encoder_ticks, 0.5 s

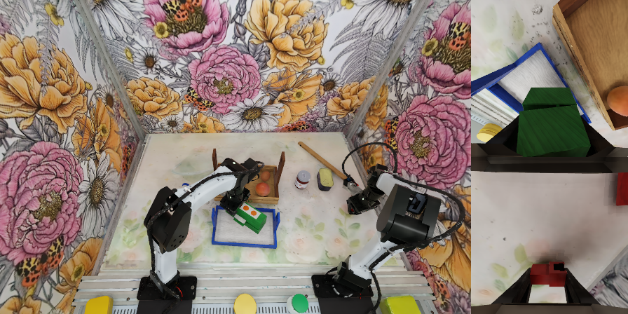R joints -27 102 64 -50 0 -46, 276 -447 25, 2 -1 -100, 31 -95 2, 47. L joints -42 108 88 -70 0 -95, 260 66 98, 1 -1 -100, 80 -61 1, 58. Camera -126 71 889, 63 -1 -78, -1 -100 0
1740,3206,2771,1478,2043,1529,47,1565,3272,3048,1256,2046,963,58

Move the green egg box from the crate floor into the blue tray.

1735,3213,2757,1481,2046,1523,40,1560,3253,2976,1293,2025,731,47
